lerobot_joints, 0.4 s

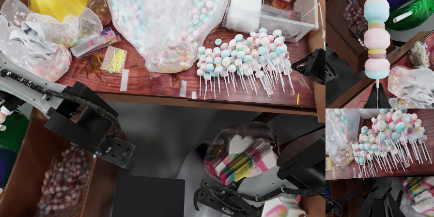R joints -15 104 105 -77 -32 -16, 391 -244 241, 34 46 -82, 16 -89 -43, 22. L joints 86 68 67 -73 -7 -77, -2 461 196, -10 28 -96, 30 93 24, 3. Camera -65 -25 814, 32 14 -94, 40 -92 0
{"right_j1.pos": -15.4, "right_j2.pos": 104.0, "right_j3.pos": 105.4, "right_j4.pos": -77.3, "right_j5.pos": -32.2, "right_j6.pos": -15.6, "right_grip.pos": 23, "left_j1.pos": 85.9, "left_j2.pos": 67.8, "left_j3.pos": 66.7, "left_j4.pos": -73.2, "left_j5.pos": -6.8, "left_j6.pos": -76.8, "left_grip.pos": 3}

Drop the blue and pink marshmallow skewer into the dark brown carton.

{"right_j1.pos": -15.4, "right_j2.pos": 104.0, "right_j3.pos": 105.4, "right_j4.pos": -77.3, "right_j5.pos": -32.2, "right_j6.pos": -15.6, "right_grip.pos": 23, "left_j1.pos": 86.1, "left_j2.pos": 68.4, "left_j3.pos": 66.8, "left_j4.pos": -74.3, "left_j5.pos": -6.6, "left_j6.pos": -77.1, "left_grip.pos": 1}
